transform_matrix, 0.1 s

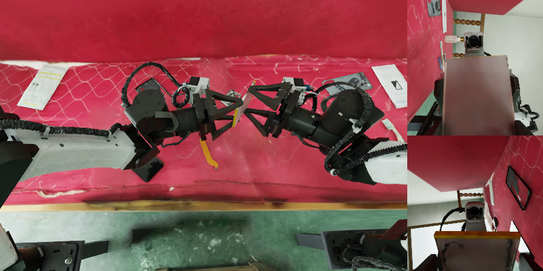R 320 -116 162, 54 84 -10, -12 -4 -99, 73. L 294 -77 163, 17 -98 4, 7 5 100, 63. Camera 63 6 554, 41 -2 -91, -3 -100 1
right matrix: 0.833 -0.124 0.539 0.320 -0.547 -0.043 0.836 -0.116 -0.080 -0.991 -0.103 0.162; gripper: 0.073
left matrix: 0.982 0.073 0.172 0.294 0.169 0.050 -0.984 -0.077 -0.080 0.996 0.037 0.163; gripper: 0.063

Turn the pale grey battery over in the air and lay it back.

right matrix: 0.833 -0.124 0.540 0.320 -0.548 -0.043 0.836 -0.117 -0.081 -0.991 -0.103 0.164; gripper: 0.094
left gripper: 0.052
